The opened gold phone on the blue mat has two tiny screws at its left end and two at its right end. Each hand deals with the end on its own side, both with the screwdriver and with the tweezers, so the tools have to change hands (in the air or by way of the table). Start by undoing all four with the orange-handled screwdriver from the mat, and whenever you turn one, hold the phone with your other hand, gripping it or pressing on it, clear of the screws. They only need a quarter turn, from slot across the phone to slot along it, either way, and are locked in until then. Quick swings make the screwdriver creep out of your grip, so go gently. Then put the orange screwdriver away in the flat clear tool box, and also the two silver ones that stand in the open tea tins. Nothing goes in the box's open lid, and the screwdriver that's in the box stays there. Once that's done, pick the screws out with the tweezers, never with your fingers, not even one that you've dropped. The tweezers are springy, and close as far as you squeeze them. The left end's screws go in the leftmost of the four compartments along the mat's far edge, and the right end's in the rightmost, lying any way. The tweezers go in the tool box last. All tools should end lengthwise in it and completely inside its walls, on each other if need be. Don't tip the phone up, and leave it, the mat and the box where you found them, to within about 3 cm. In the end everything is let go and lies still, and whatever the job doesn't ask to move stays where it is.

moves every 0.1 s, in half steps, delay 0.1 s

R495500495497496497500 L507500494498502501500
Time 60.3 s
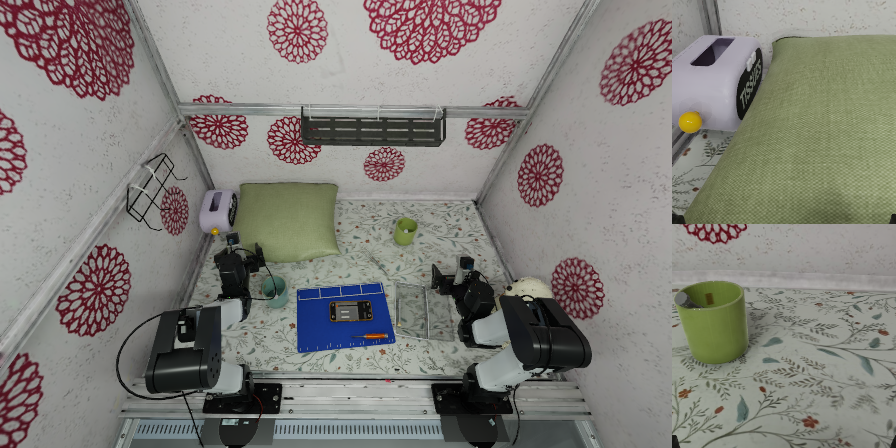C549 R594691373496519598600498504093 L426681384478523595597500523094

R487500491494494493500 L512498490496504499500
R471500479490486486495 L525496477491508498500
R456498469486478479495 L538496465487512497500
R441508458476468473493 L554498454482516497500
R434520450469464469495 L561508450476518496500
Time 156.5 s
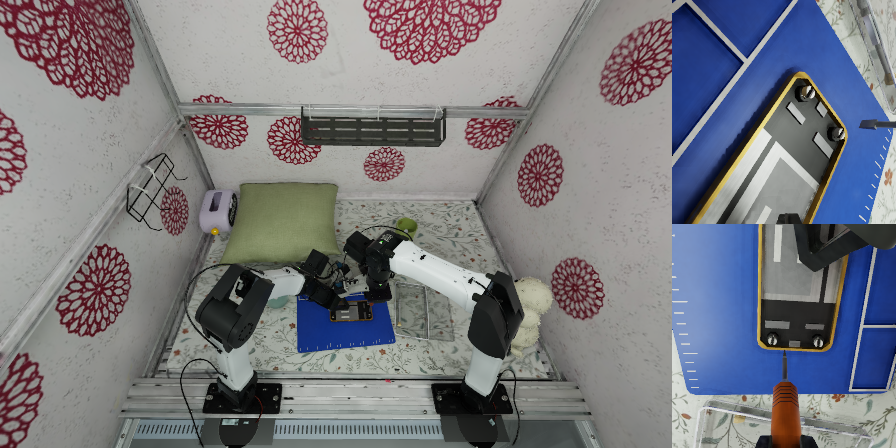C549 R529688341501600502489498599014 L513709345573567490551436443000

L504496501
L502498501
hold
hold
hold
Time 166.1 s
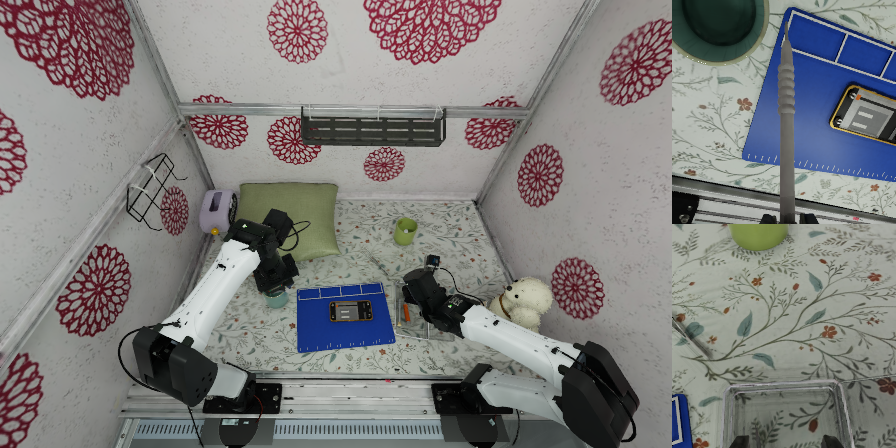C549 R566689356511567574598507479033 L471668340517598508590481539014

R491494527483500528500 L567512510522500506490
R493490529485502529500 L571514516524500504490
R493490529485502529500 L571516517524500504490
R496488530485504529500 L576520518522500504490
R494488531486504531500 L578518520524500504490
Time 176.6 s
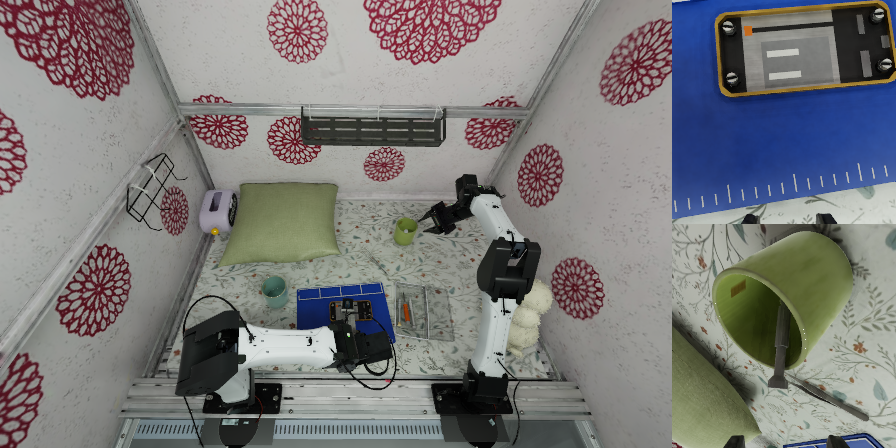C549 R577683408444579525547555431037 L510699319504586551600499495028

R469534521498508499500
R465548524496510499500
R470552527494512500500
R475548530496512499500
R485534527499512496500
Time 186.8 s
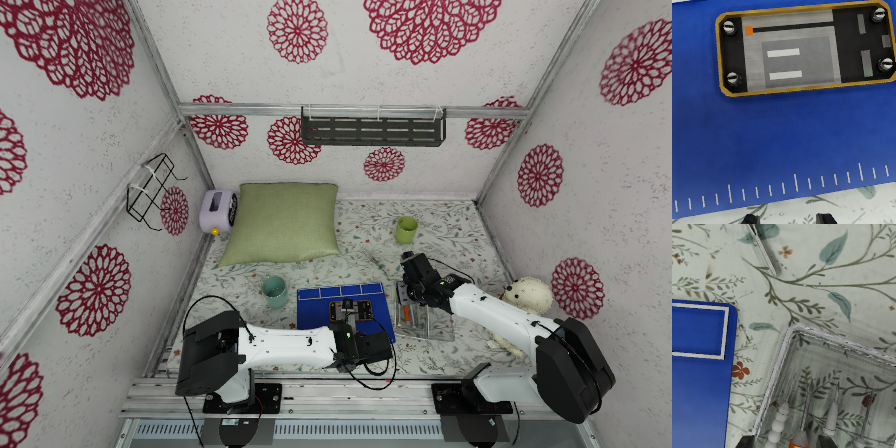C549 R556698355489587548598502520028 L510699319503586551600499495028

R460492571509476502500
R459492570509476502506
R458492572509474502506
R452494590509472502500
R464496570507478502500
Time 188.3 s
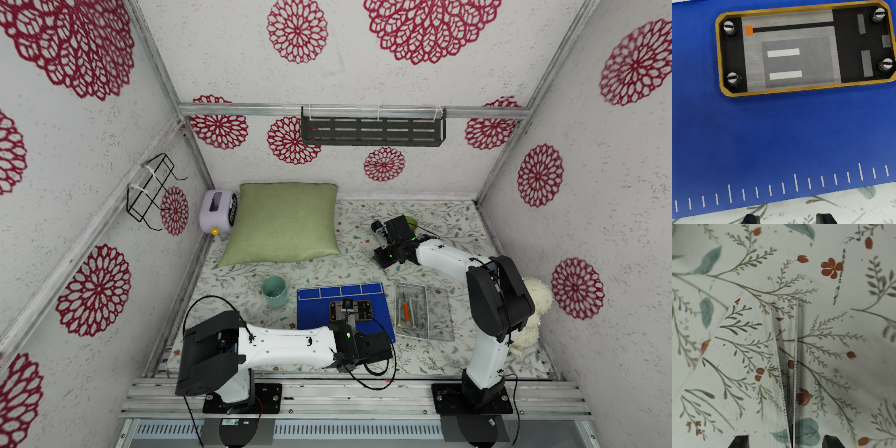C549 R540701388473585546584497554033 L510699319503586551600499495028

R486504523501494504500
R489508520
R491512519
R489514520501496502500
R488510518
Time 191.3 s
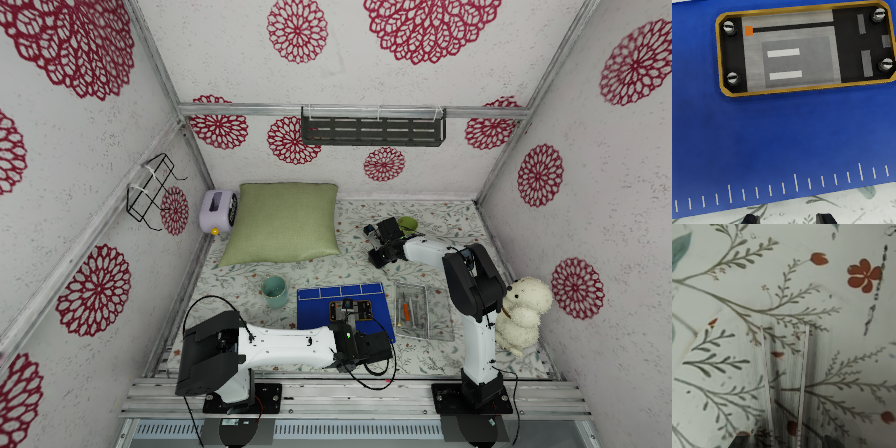C549 R537715395473588540582499558033 L510699319503586551600499495028

R501504498
R501504498
R501504498
R501504498
R501502498
R501504496498500499476
R501502498498500499476
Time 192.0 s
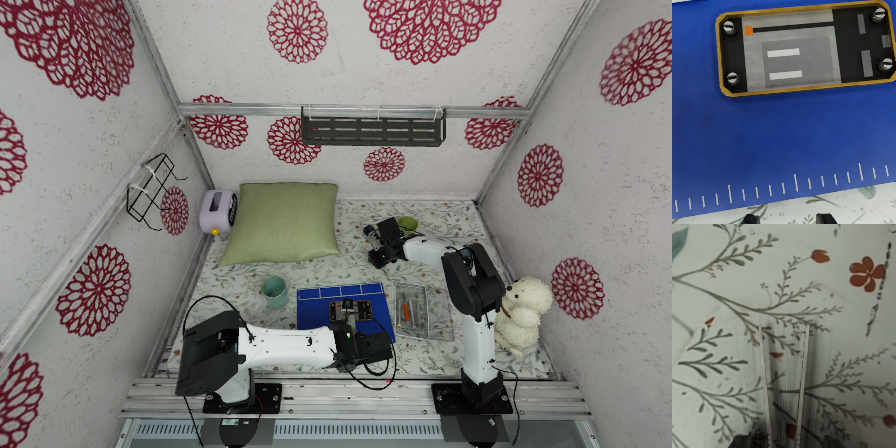C549 R537715395473588540581499559028 L510699319503586551600499495028

R501502498498500499487
R501502496
R503502495
R503502495
R503502495
R501502496
R501502496
R501502496
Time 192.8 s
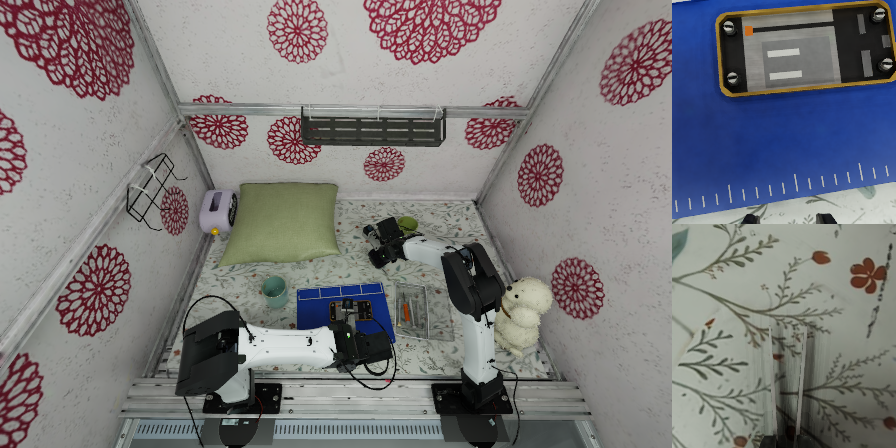C549 R537715395473588539581499559010 L510699319503586551600499495028

R501502498
R501502498
R501502498
R501502498
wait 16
R498484501504500501500
R497468503507500502500
R497456503509500504500
R497446505512500505500
R496436507514500506500
R492428515519500509500
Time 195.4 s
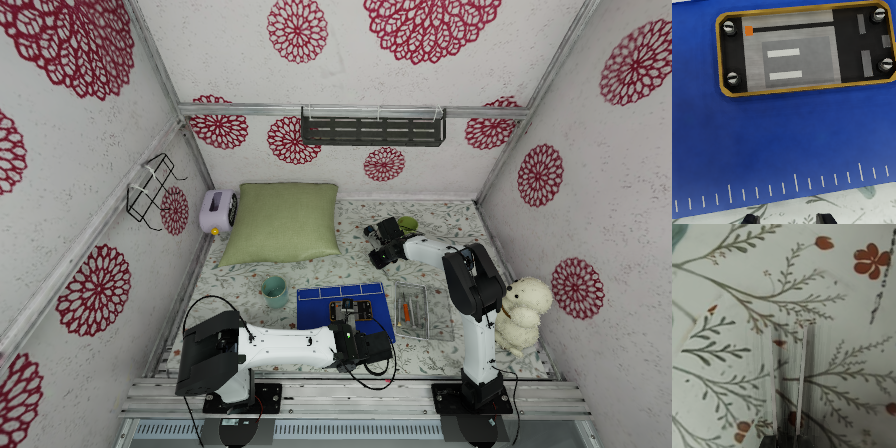C549 R538715393474589537581499559010 L510699319503586551600499495028

R490426517521500509500
R490432517521500509500
R491440505519500507500
R490444494514500506500
R488438470514502506500
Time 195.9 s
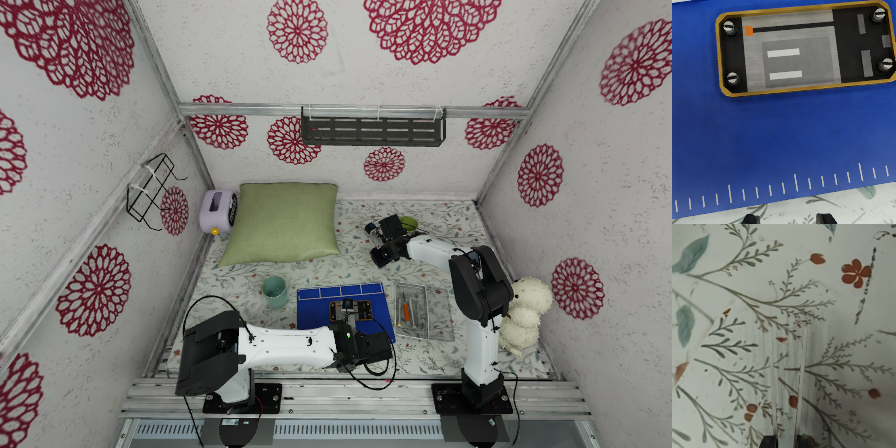C549 R538710392473588539581499559010 L510699319503586551600499495028

R483430453514502506500
R480434460515502508500
R476432459513502509500
R481436453513506509500
R486442448510506507500
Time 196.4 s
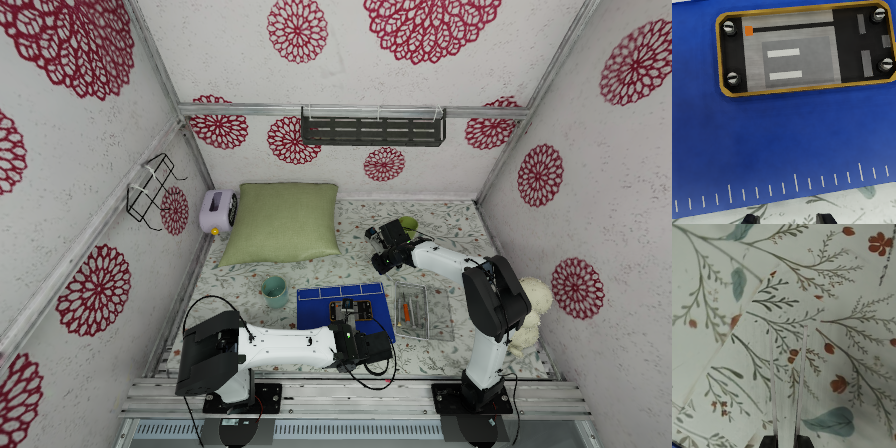C549 R537704382473588540580497559010 L510699319503586551600499495028

R483438438508506508500
R481434441510506507500
R485442446508508508500
R485444440508508506500
R487446437508508506500
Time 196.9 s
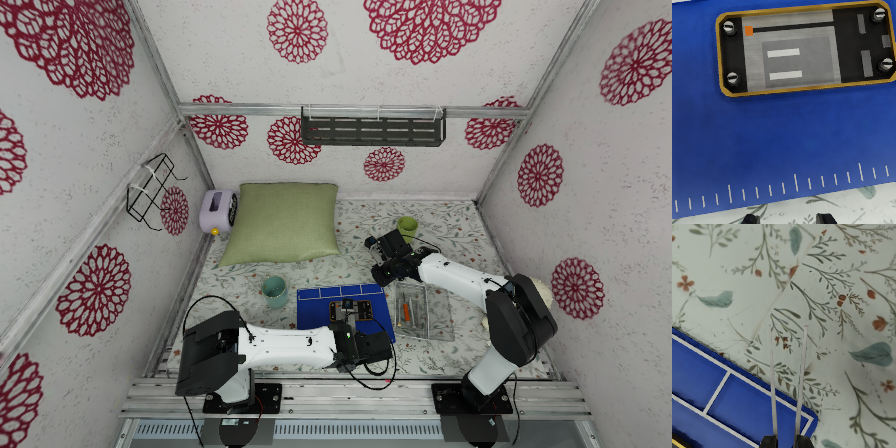C549 R535697367474588539580497560010 L510699319503586551600499495028

R490450441508508506500
R491458436506508507500
R494466433506510507500
R494476450504510507500
R498500455504510505500
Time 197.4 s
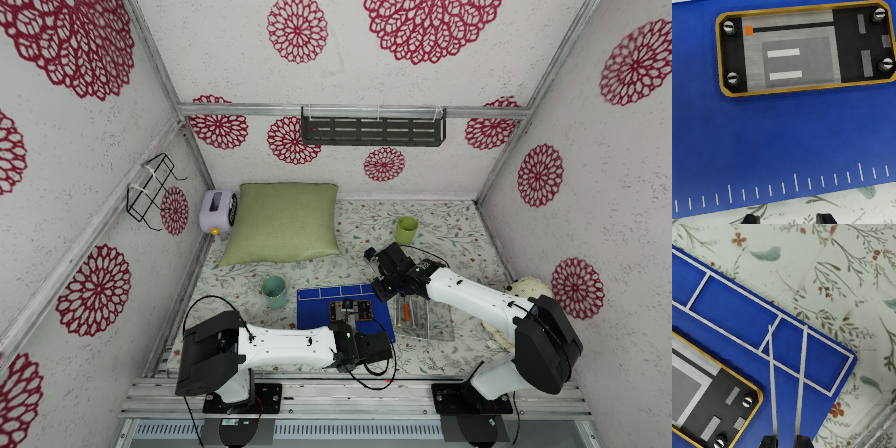C549 R534692352476589538580497559010 L510699319503586551600499495028

R498520461504512505500
R498522469504510507500
R490520480507510510500
R486512496512510513500
R482514497513508515500
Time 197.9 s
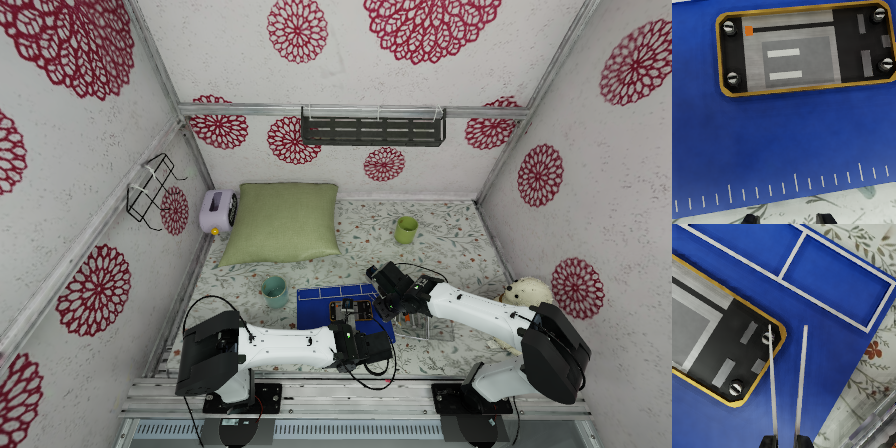C549 R537701341482593532582496557010 L510699319503586551600499495028

R479508500513508515500
R477502508515508517500
R475496513515506517500
R477496515514506515500
R477494515513504515500
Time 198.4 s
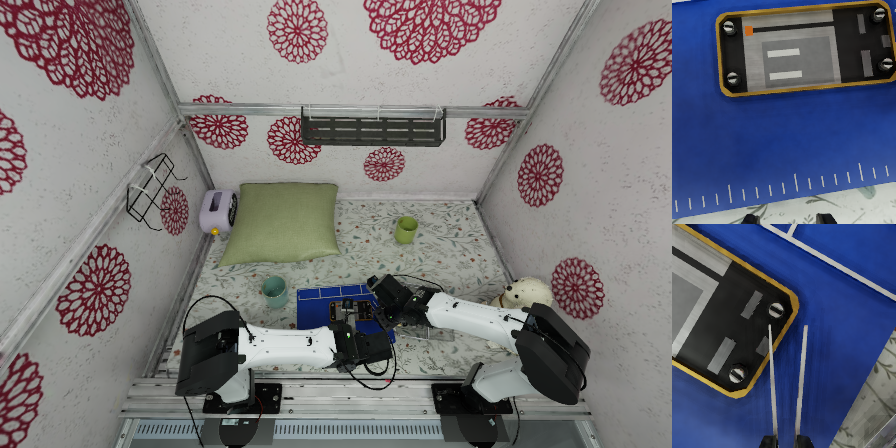C549 R538708337483593532583496556010 L510699319503586551600499495028

R477496515512504513500
R479496514512504513500
R479498514512504513500
R479500514511504511500
R480496516511504511500
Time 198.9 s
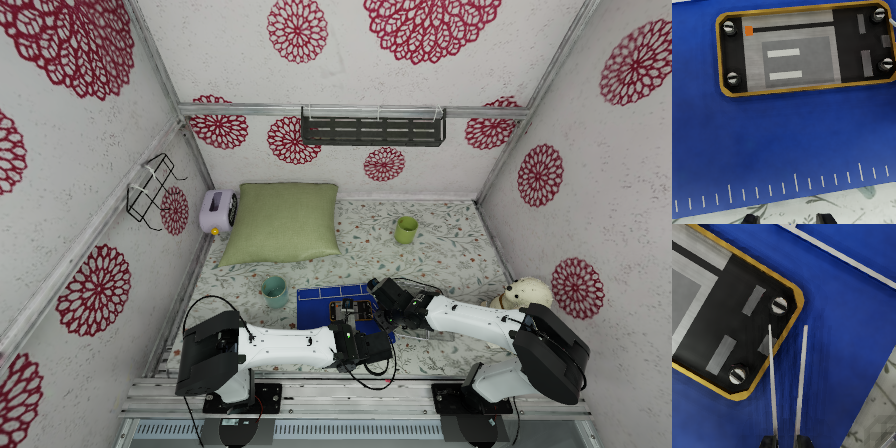C549 R538710336482593533583497555010 L510699319503586551600499495028

R478492517511504511500
R480490518511504511500
R480490516509504510500
R481490516509504510500
R481490516509502510500
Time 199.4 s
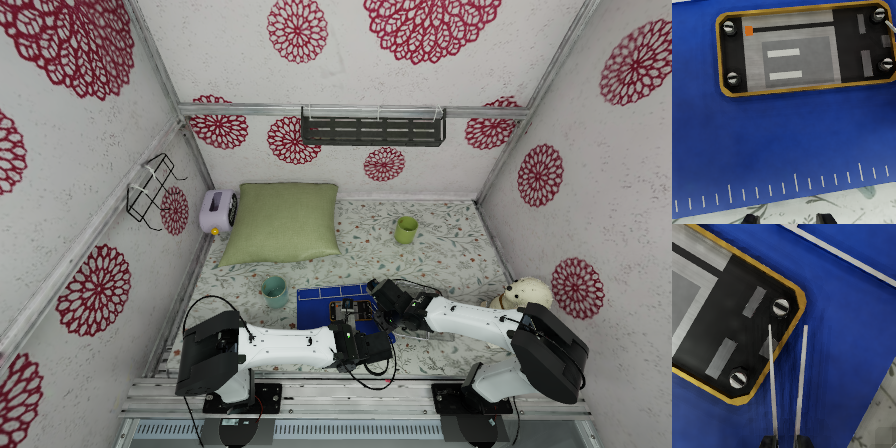C549 R537710337481592534584497555010 L510699319503586551600499495028

R483488515509502510500
R489490511506502507500
R491494507505502505500
R495494504
hold
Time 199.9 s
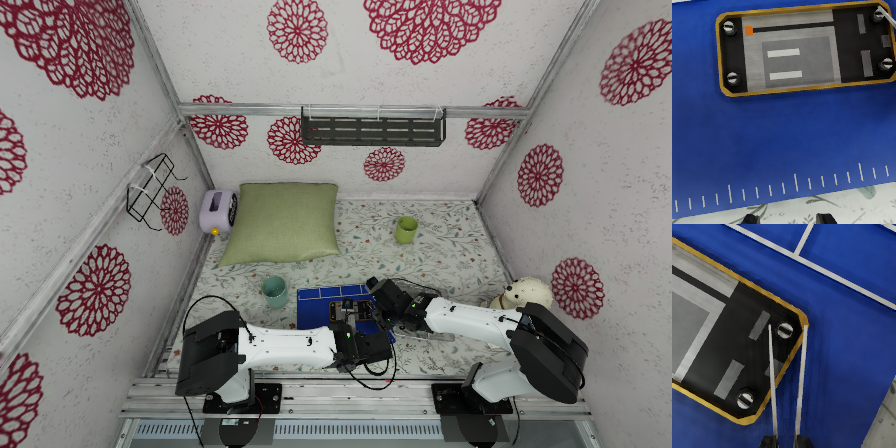C549 R535709338478590537585498553010 L510699319503586551600499495028

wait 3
R502502499498500499500
R500508500
R501512502496500495500
R499518502494500493500
R499522502494500493500
R495518505494500493500
R492510508
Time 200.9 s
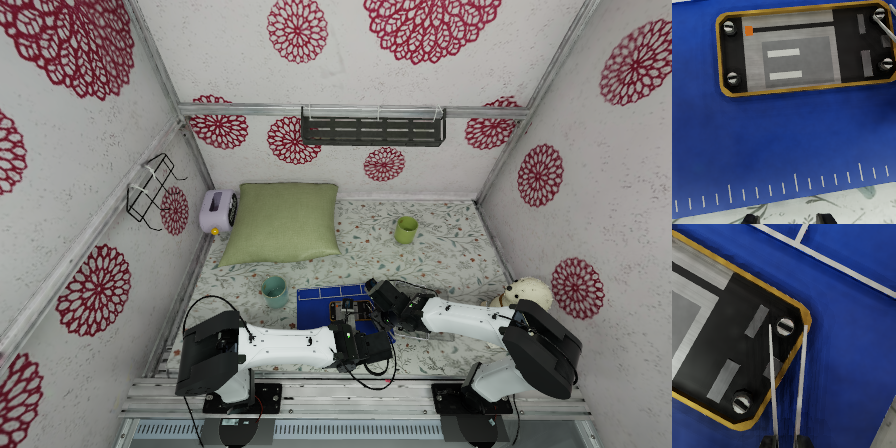C549 R536712338481591536585497553010 L510699319503586551600499495028

R490504509
R490500509
R492498508
R491498507
R491498507
R491498507
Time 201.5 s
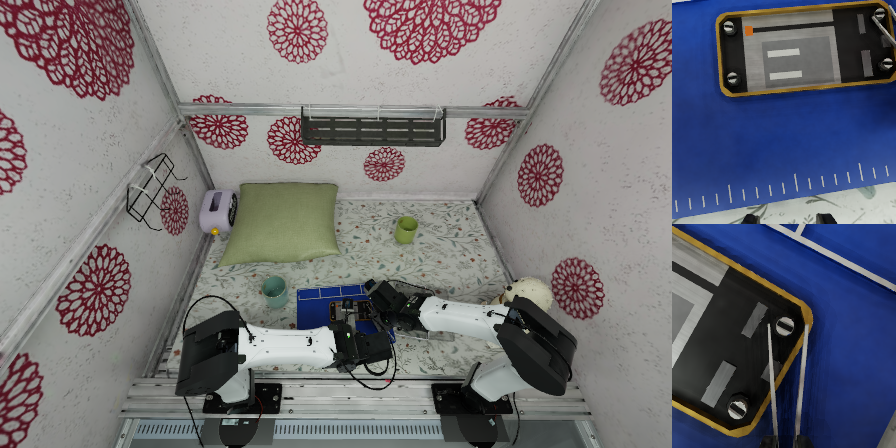C549 R536713338482592535585496553010 L510699319503586551600499495028

R493498506
R497500503
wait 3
R500504500498498499500
R501506498
R501506498
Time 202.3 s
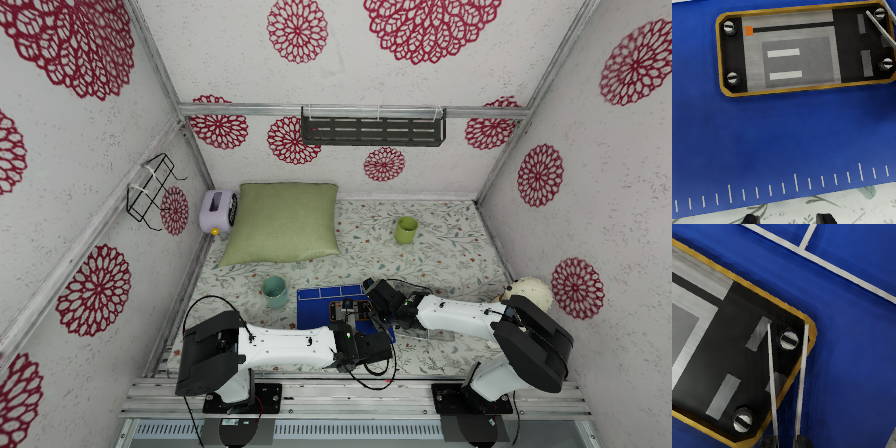C549 R534713339482592535585497553010 L510699319503586551600499495028

R503506495
R503506495498498499495
R502506493498498499495
R503506495498498499495
R503506495498498499495
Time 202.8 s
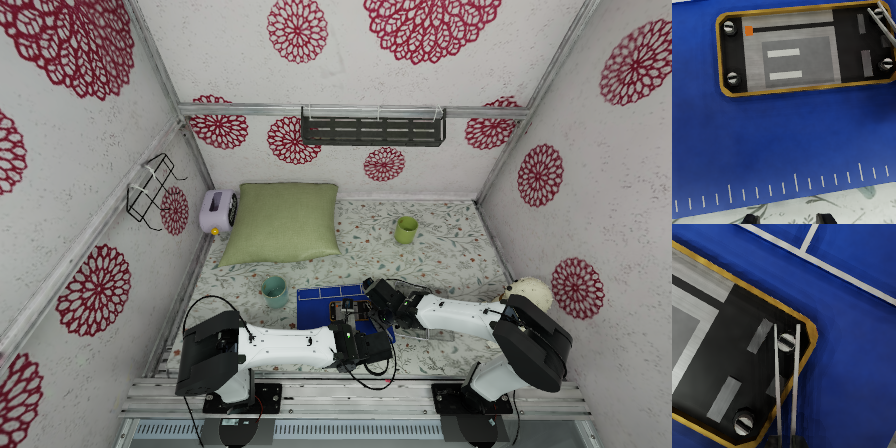C549 R534713339482592535585497553006 L510699319503586551600499495028

R503506495498498499495
R499494496500498500508
R496484499503498503500
R498476501506498507500
R498468501507500509500
R498460501509500510500
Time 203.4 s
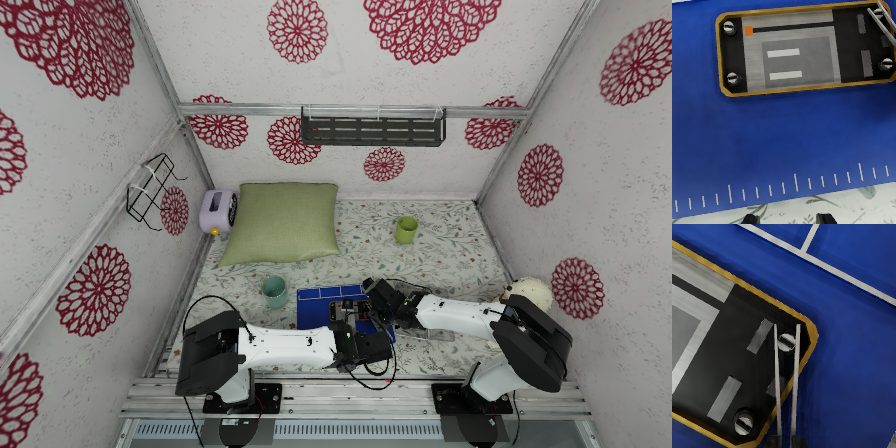C549 R534713339481592535584497553006 L510699319503586551600499495028

R498458499510500512500
R501466498507500509500
R505474496506500507500
R503488497
R499498498
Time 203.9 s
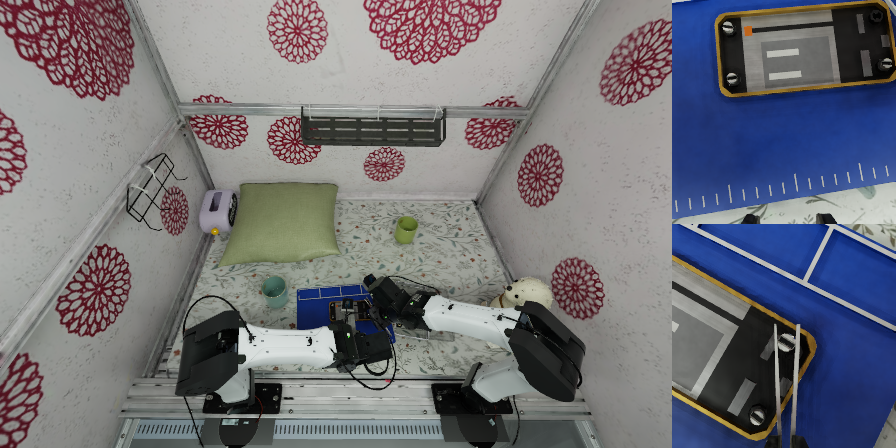C549 R533708340476589539584499554006 L510699319503586551600499495028

R499504519507500502500
R502508539509500502500
R507512554508500500500
R513508561508500500500
R507498556509498504500
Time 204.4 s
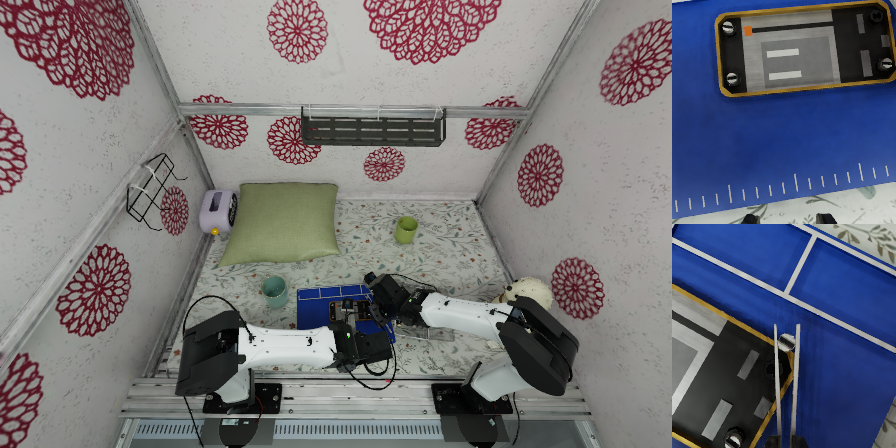C549 R535711344478589539585497553006 L510699319503586551600499495028

R496486547512498505500
R488486541512496507500
R489492534510496506500
R492496531508498506500
R493494527507500504500
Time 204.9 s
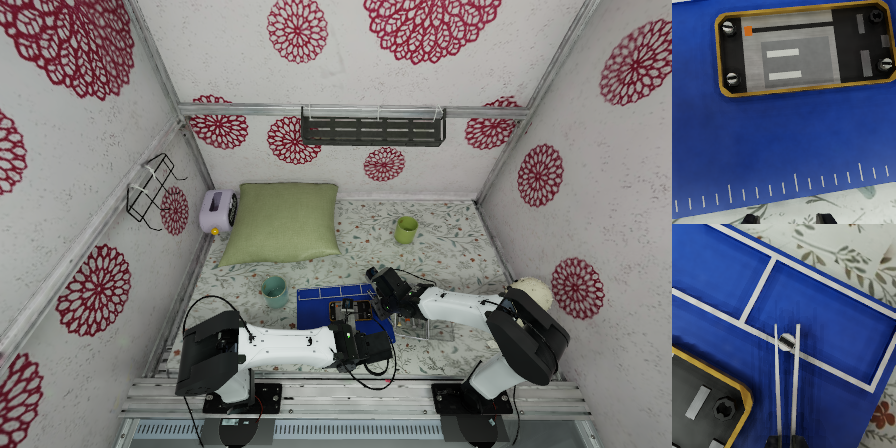C549 R536713350478589541584496553006 L510699319503586551600499495028

R491494521507500504500
R490498517507500504500
R492500517507500504500
R494502514507500504500
R497506511505500503500
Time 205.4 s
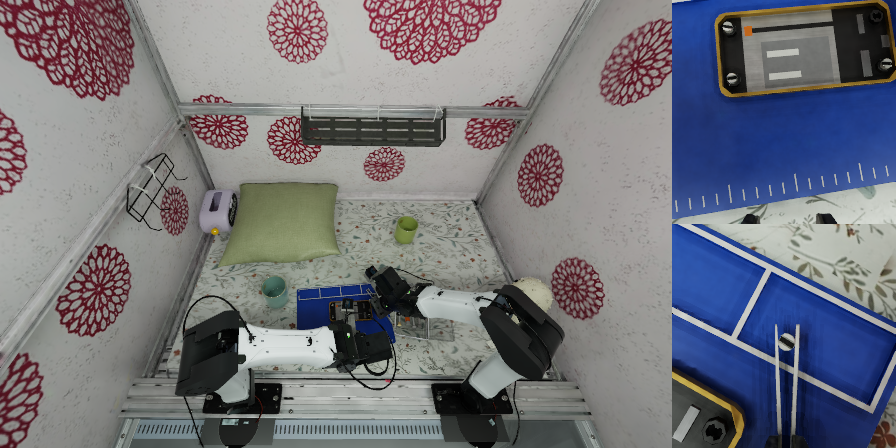C549 R536714352477588542584496554006 L510699319503586551600499495028

R500506508
R504506505
R504506501
R506506500
R506506500
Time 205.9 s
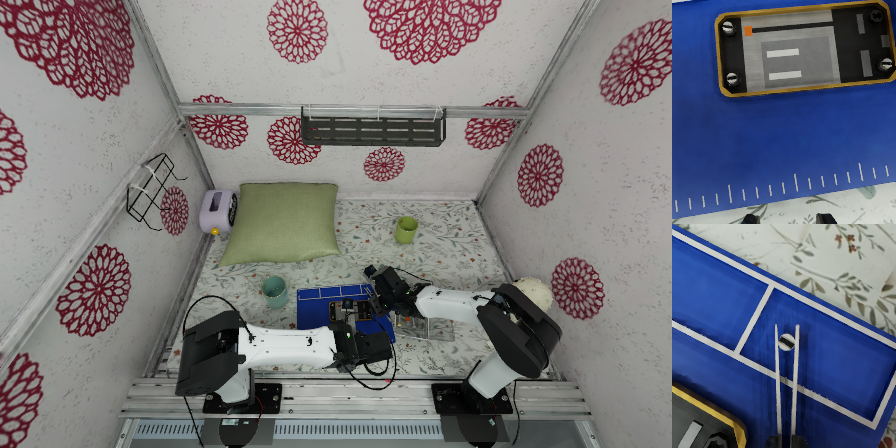C549 R535714353476587543584496554006 L510699319503586551600499495028

R506506500
R506506500
R506506498
R506506498
R505504496
R505504496
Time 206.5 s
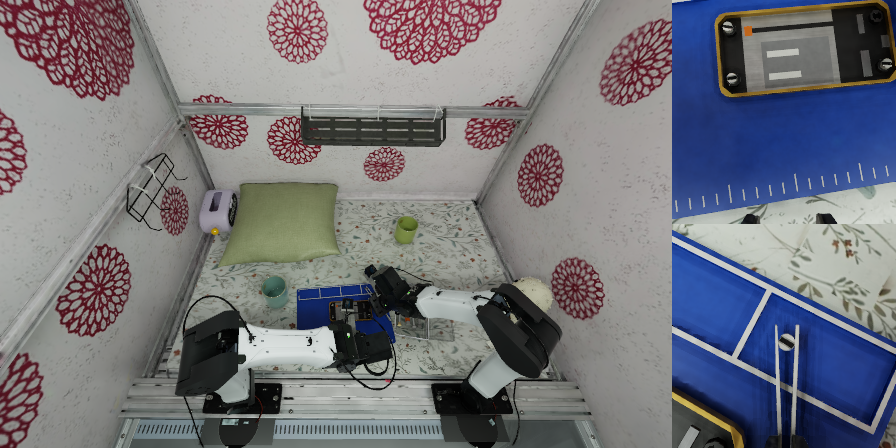C549 R535714354475586544584497554006 L510699319503586551600499495028

R505504496
R505504496
R505504496
R505504495
R503504495
R503504495
R503504495
R503504495
R503504495
R503504497
R503504497
R503504497
R503504497
R503504497
R503504497499500498514
R503504497
R499502498498500501496
R496502495497498503491
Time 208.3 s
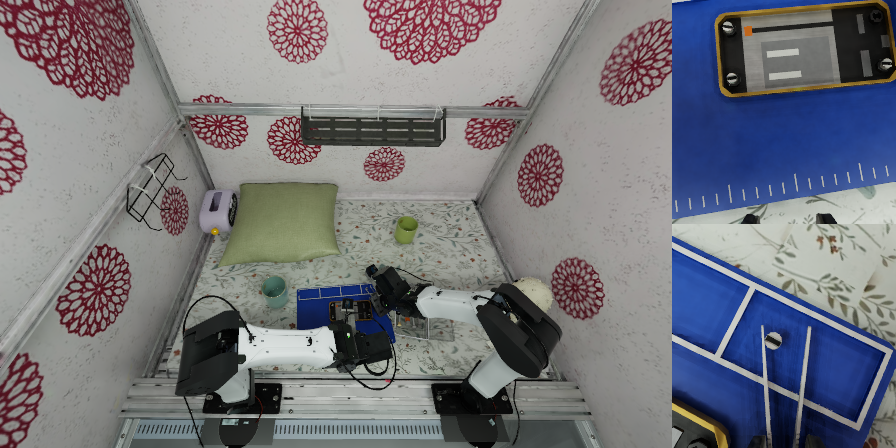C549 R536714354477586545585495553016 L510699319503586551600499495028

R497502497
R499502496
R499500496
R497500497
R497502497
R497502497
R497500497
R497500497
R497502497
R497500497
R497500497
R497500497
R497502497
R496488499501500504500
R492476500504498507500
R492466500507498509500
R492454502510500512500
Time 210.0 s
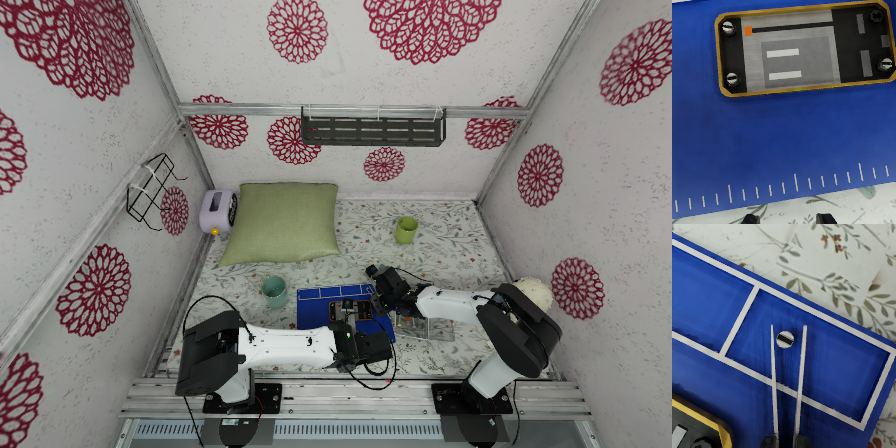C549 R536714354477587545585495553010 L510699319503586551600499495028

R491444505512500513500
R485434513517500518500
R477428521520498521500
R473426524520498521500
R466430514520498519500
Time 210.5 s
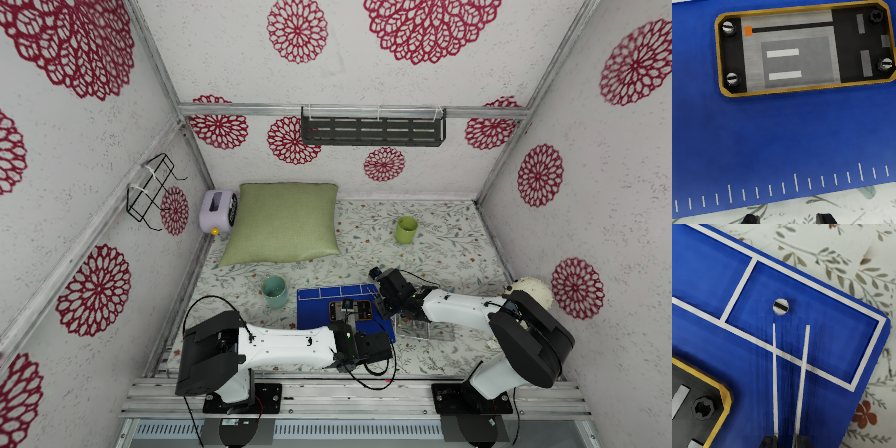C549 R538712351477587544585495553010 L510699319503586551600499495028

R461432502517496518500
R453428482514496515500
R446422461512494513500
R452426470513498515500
R460428468512498513500
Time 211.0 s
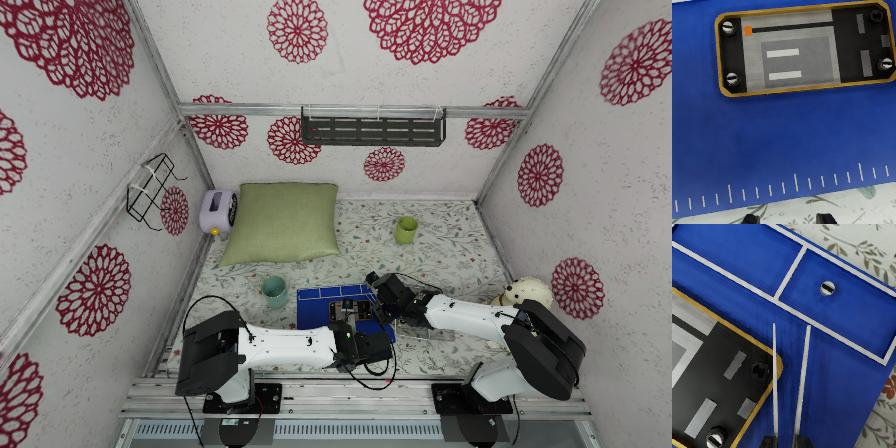C549 R535709343475587542581495558010 L510699319503586551600499495028

R467432464510496512500
R468436474510498514500
R482454480508494512500
R495470491507494510500
R501480489505490509500
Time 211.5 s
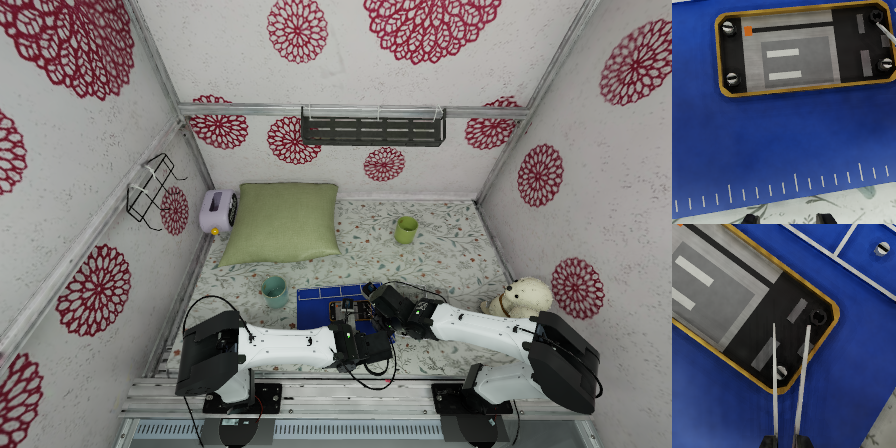C549 R534706333476589538578494563010 L510699319503586551600499495028

R492476494505490511500
R484474502508490514500
R479474508509490516500
R480476510509490516500
R475474515509490518500
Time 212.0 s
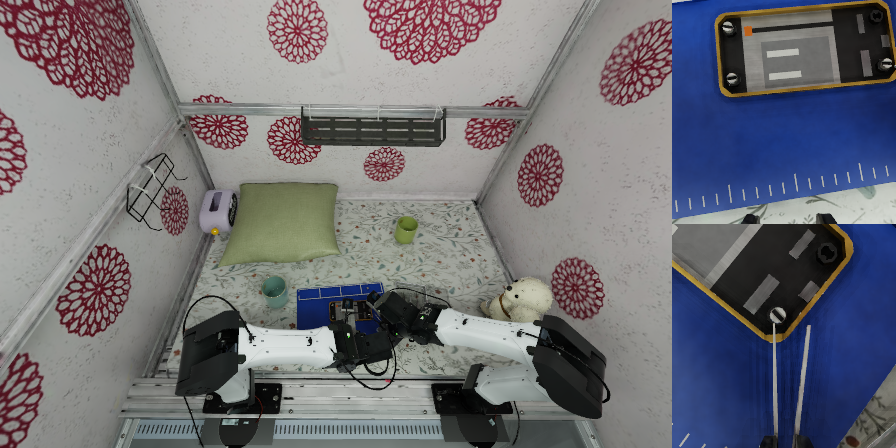C549 R539711328479592533574493567010 L510699319503586551600499495028

R472470518512492520500
R470468521512494522500
R467468522515494523500
R463468525515496523500
R460464528515498523500
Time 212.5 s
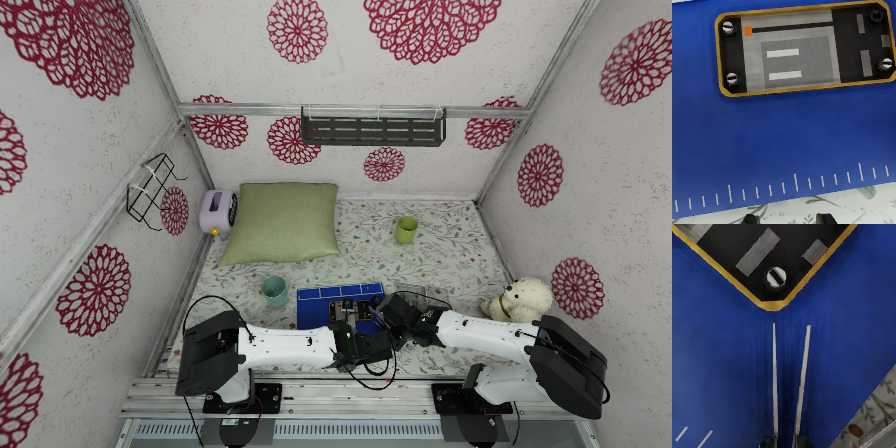C549 R542714327481593530572492569010 L510699319503586551600499495028

R458460528515498523500
R458460528515498523500
R460460528515498523500
R460460528515498523500
R462460527514500521500
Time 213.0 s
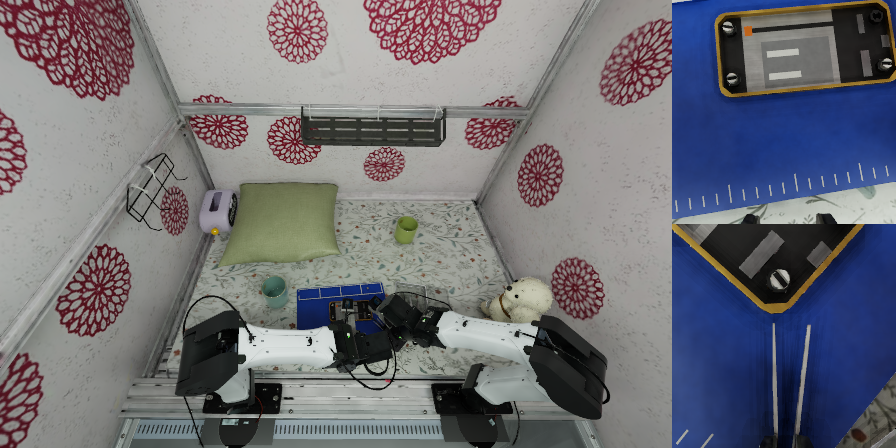C549 R542714327479593531571493570010 L510699319503586551600499495028

R466462526514500519500
R470468521511500516500
R478476517508500512500
R484484511504500507500
R491490507
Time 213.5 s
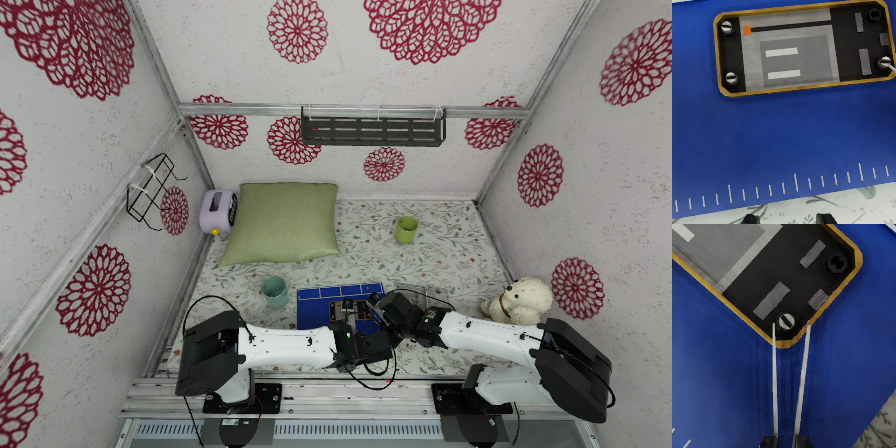C549 R538710330472589535571495570010 L510699319503586551600499495028

R495492504
hold
hold
hold
hold
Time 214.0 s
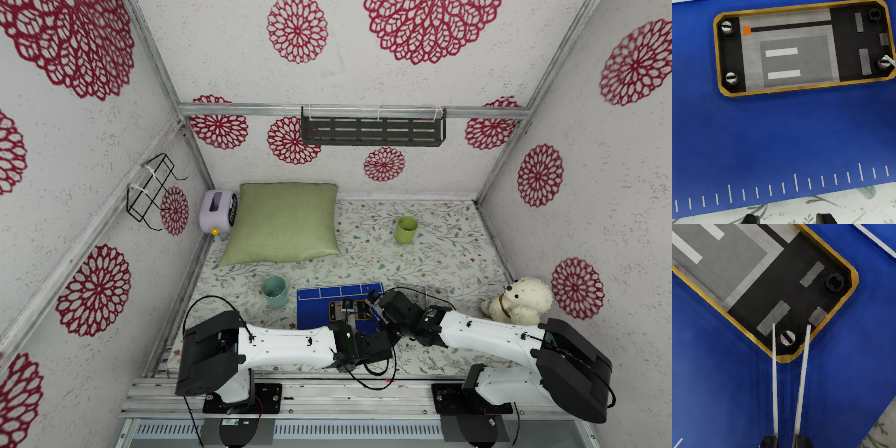C549 R537709330471588536571495570010 L510699319503586551600499495028

hold
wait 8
R498504501
R498508501497500497500
R496514501496500495500
R496520501494500493500
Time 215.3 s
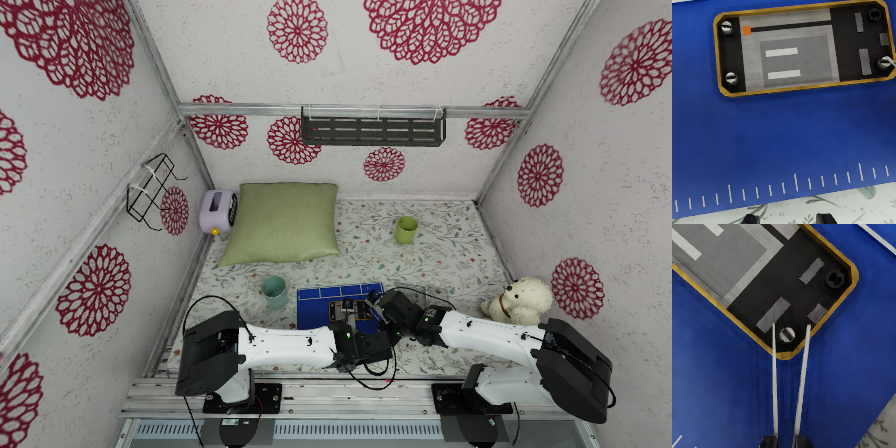C549 R537709330471589536571495570010 L510699319503586551600499495028

R498528499493500491500
R499528498493500491500
R499526498493498491500
R498518501496498495500
R499514498
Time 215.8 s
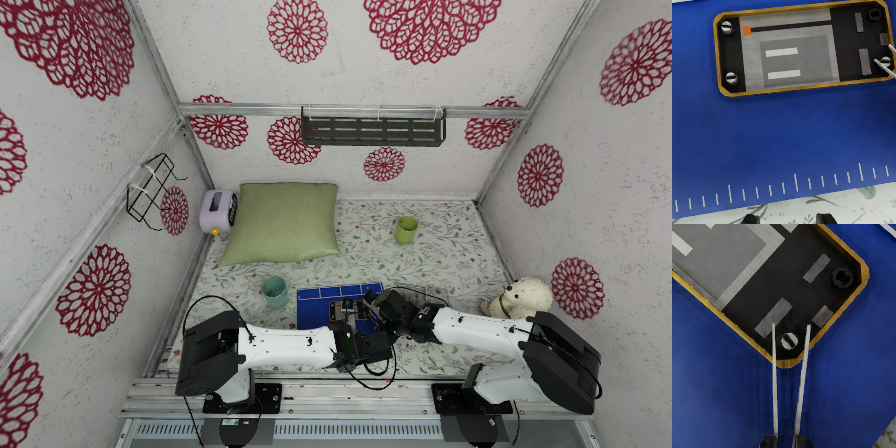C549 R536712331474591533571495570010 L510699319503586551600499495028

R501512496
R501512498
R501512498
R501512498
R501512498
R499508498
R499504498
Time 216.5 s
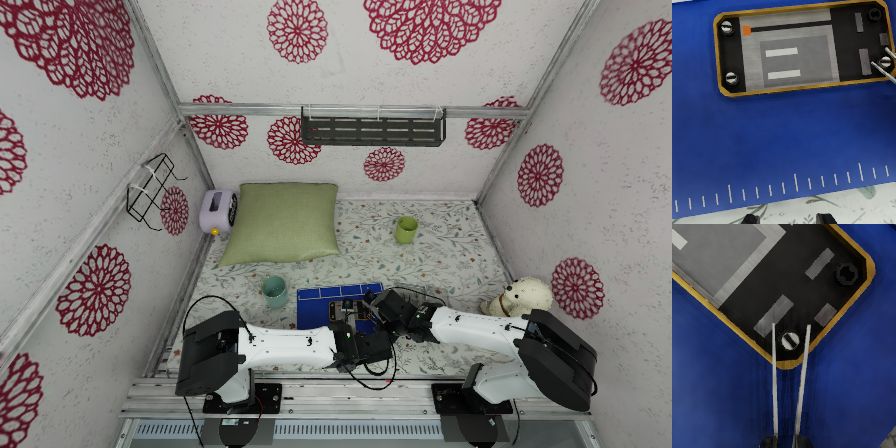C549 R536713331475591533571494570010 L510699319503586551600499495028

hold
hold
R502506499498500499500
R503510497497502497500
R503510497
R503506497
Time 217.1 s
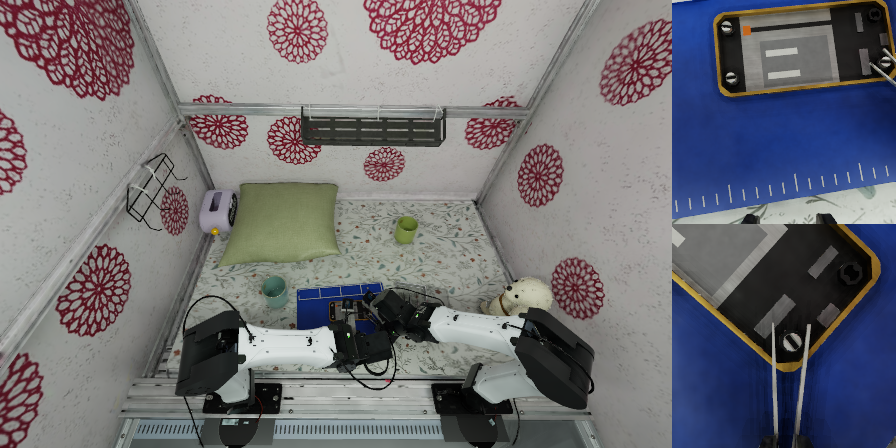C549 R536714331476592532571494570010 L510699319503586551600499495028

R503504497498502499495
R503504497498500499495
R503504497498502499495
R503504497498502499495
R504504499499502498495
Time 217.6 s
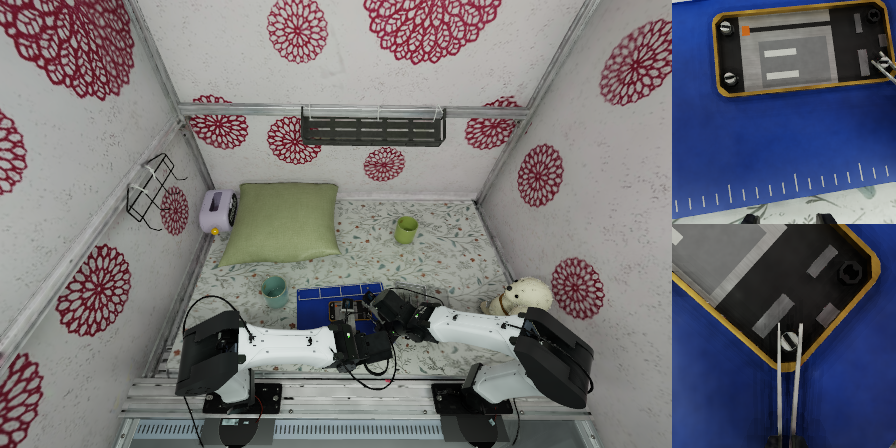C549 R536714331476592532571494570006 L510699319503586551600499495028

R504504499499500498495
R500494500501500502508
R498484501504500505500
R498476501506500507500
R498468501509500510500
R498462501510500512500
R498464501510500512500
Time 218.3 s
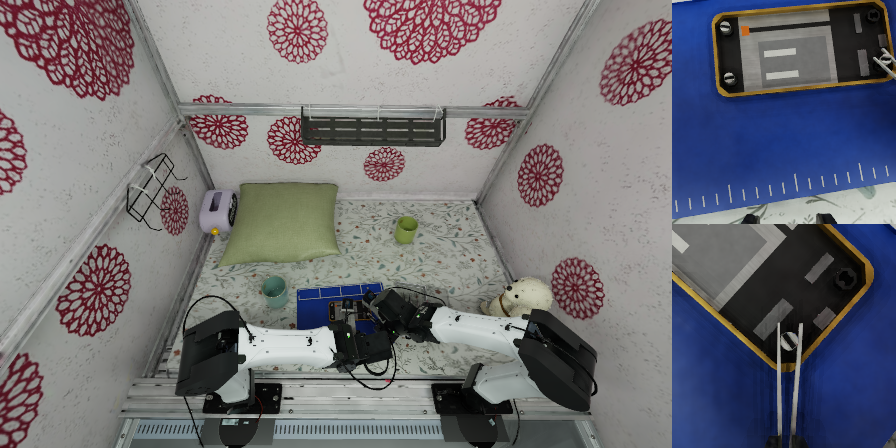C549 R536712331474590533571495570006 L510699319503586551600499495028

R501472498507500510500
R503478497504500507500
R501478498504506505500
R496476499503510503500
R492472508503522503500
